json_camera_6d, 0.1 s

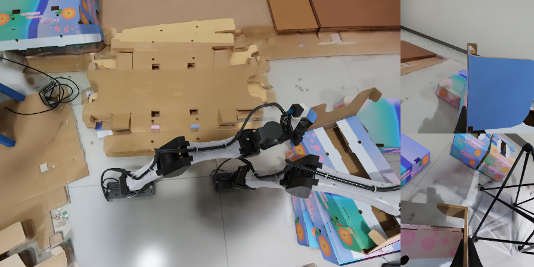R 672 227 626, 81 17 57, 33 66 -68, 3. L 378 -43 767, 92 -38 5, 33 72 -61, 3. Camera 1017, 3 -36 -93
{"right": {"position": [0.672, 0.227, 0.626], "rotation": [0.490, -0.732, -0.474, 0.331, 0.659, -0.676], "gripper": 0.003}, "left": {"position": [0.378, -0.043, 0.767], "rotation": [-0.196, -0.583, -0.788, 0.334, 0.716, -0.613], "gripper": 0.003}}

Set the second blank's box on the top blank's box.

{"right": {"position": [0.665, 0.222, 0.615], "rotation": [0.480, -0.732, -0.483, 0.316, 0.658, -0.683], "gripper": 0.000}, "left": {"position": [0.374, -0.047, 0.754], "rotation": [-0.218, -0.581, -0.784, 0.318, 0.717, -0.620], "gripper": 0.000}}
